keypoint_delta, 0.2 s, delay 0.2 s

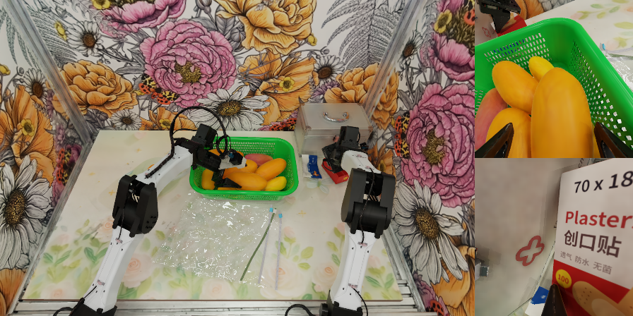R 368 821 713, 5 76 65, 36 59 -72, 0. L 17 783 596, 85 53 -8, -24 24 -94, 84. Camera 878, 1 76 65, 100 -1 0

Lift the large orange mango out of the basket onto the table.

R499511497500508491500507490 L517533500501500509492510498
